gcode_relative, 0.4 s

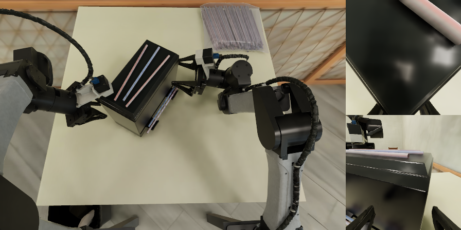R 472 -10 120, 16 98 8, 99 -16 -1, 78. L 352 212 122, 16 -56 -81, -95 -30 2, 41. Camera 107 33 660, 38 -4 -92, -4 -100 3

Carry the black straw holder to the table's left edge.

T1 G91 G1 X-4.4 Y10.7 Z4.6 A0.1 B-0.4 C-0.1 S77.0
T2 G91 G1 X8.1 Y-12.4 Z1.3 A-0.1 B-0.5 C0.1 S39.9
